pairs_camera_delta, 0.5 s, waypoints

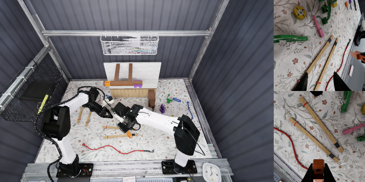R -77 229 803, -26 51 82, 68 -50 53, 15. L -185 175 885, 69 58 44, 51 5 -86, 40. Camera 891, 0 -64 -77

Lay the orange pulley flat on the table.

R: position x=+20 y=+15 z=-16 rotation rx=+2.3 ry=-2.0 rz=-19.7 grip=-15 | L: position x=+0 y=+1 z=+0 rotation rx=+0.0 ry=-0.6 rz=+0.0 grip=+1
